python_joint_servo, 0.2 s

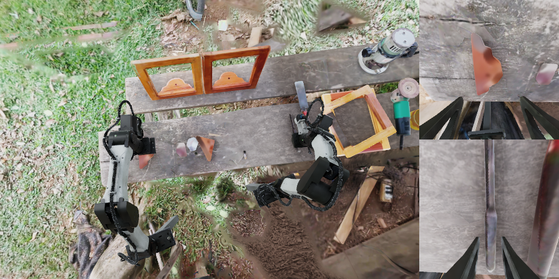R joints -51 89 43 -36 -6 -36, 178 -502 18, 16 -4 -99, -25 -97 0, 36. L joints -18 124 108 -75 0 -3, 397 180 100, 0 1 -100, -26 -97 0, 92. Camera 154 -36 1093, 17 -7 -98, -38 -92 0
right.servo_j([-0.883, 1.556, 0.743, -0.623, -0.103, -0.632])
right.gripper.move(0.036)
left.servo_j([-0.313, 2.161, 1.888, -1.303, -0.006, -0.058])
left.gripper.move(0.092)

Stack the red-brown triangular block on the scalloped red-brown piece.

right.servo_j([-0.884, 1.546, 0.745, -0.639, -0.101, -0.635])
right.gripper.move(0.038)
left.servo_j([-0.540, 2.051, 1.689, -1.095, -0.157, -0.339])
